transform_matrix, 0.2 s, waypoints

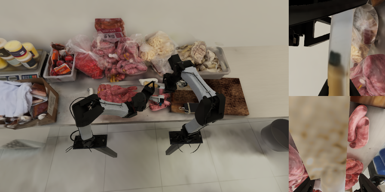R 284 -184 178, 13 33 -93, -99 2 -13, 70. L 295 -101 207, 89 -46 -2, 12 28 -95, 25. Camera -190 -36 915, 49 -2 -87, -4 -100 -1
right matrix: 0.025 -0.992 0.126 0.284 -0.943 0.018 0.332 -0.184 -0.332 -0.127 -0.935 0.178; gripper: 0.070
left matrix: -0.442 0.118 0.889 0.295 -0.846 0.277 -0.457 -0.101 -0.300 -0.954 -0.023 0.207; gripper: 0.025

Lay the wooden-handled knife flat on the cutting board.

right matrix: 0.029 -0.987 0.159 0.286 -0.940 0.027 0.340 -0.182 -0.340 -0.159 -0.927 0.183
left matrix: -0.442 0.117 0.889 0.296 -0.846 0.275 -0.457 -0.101 -0.298 -0.954 -0.023 0.207; gripper: 0.000
